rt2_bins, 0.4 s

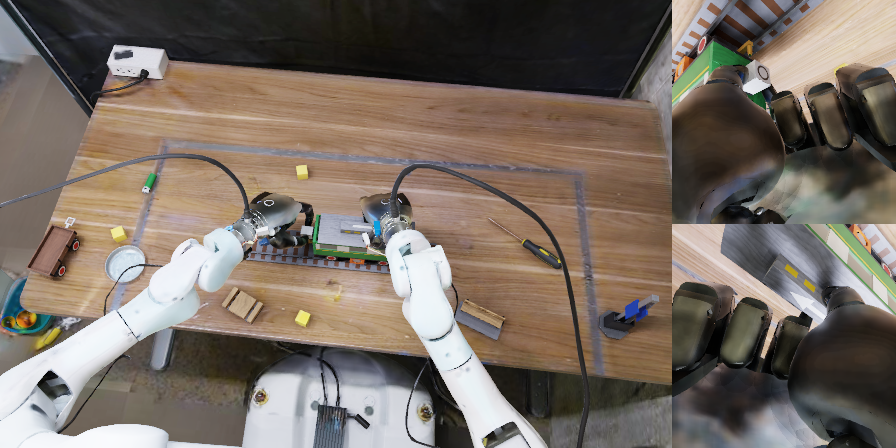R 510 -20 136, 10 35 -93, -99 1 -10, 18, tips 37 -143 241, 38 -171 241, 32 -137 144, 51 -142 133, 63 -144 118. L 512 107 91, 6 -38 -92, 100 -1 7, 17, tips -39 152 232, -40 178 233, -17 148 143, 1 156 132, 19 161 122. Camera 32 1 1135, 43 4 -90, 9 -100 0

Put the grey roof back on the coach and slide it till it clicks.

0 128 136 128 128 128 128 255 128 128 128 128 128 128 128 128 128 128 128 128 128 128 128 128 129 128 128 128 128 226 128 128 128 128 128 128 128 128 128 128 128 128 128 128 128
